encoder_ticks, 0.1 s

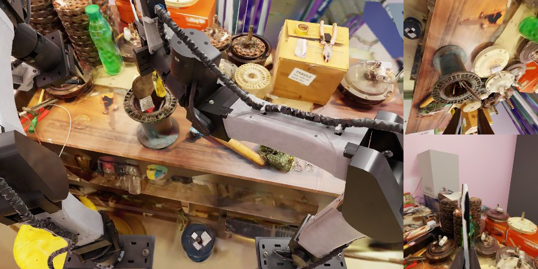R joints 52 91 69 31 17 -4, 351 136 382, 81 56 15, 57 -82 3, 7. L joints 19 90 105 -87 18 -89, 311 284 281, 38 -19 -91, 90 30 31, 18. Camera -102 11 686, 55 0 -84, 1 -100 1
2637,3078,2830,2395,2237,1998,7,2267,3069,3242,1055,2253,1036,18

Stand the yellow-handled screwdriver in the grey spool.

2646,3084,2817,2487,2237,1990,0,2267,3069,3242,1055,2253,1036,18
